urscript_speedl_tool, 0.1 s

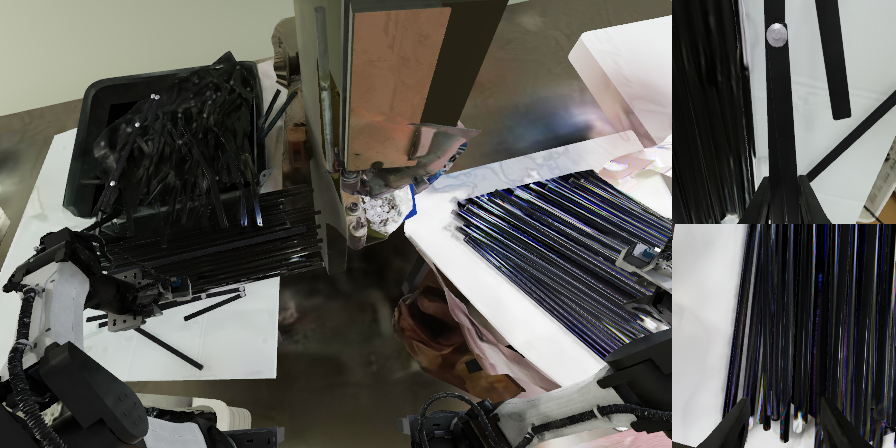R 548 659 193, -20 94 28, 62 -9 78, 50. L -355 727 186, 19 98 7, 22 2 -97, 20. Camera 798, 0 89 46, 100 0 0

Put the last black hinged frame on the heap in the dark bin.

speedl(in_tool([0.000, 0.000, 0.000, 0.00, 0.00, 0.00]), a=5) # right
rq_move(120) # right
speedl(in_tool([0.004, -0.002, -0.010, 0.02, -0.01, 0.00]), a=5) # left
rq_move(255) # left
